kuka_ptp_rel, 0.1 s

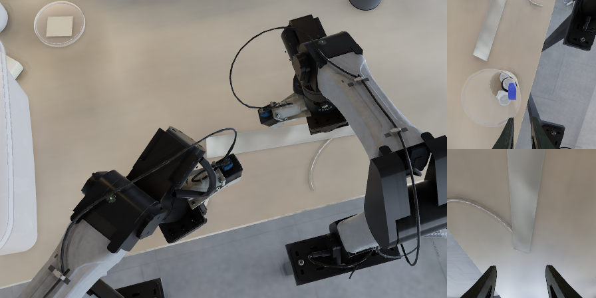R joints 4 90 64 -68 13 -82, 250 -252 92, -6 -23 -97, 100 -7 -4, 53. L joints -51 68 68 -72 9 23, 130 29 194, 7 -33 -94, -97 -25 2, 20. Camera -13 14 978, 27 -7 -96, -25 -97 0

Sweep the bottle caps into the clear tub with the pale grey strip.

R: PTP_REL {A1 0.00, A2 -0.05, A3 -0.11, A4 0.01, A5 0.00, A6 0.00}
R: GRIP(54.1)
L: PTP_REL {A1 -0.03, A2 0.02, A3 0.07, A4 -0.08, A5 -0.01, A6 -0.03}
L: GRIP(20.6)
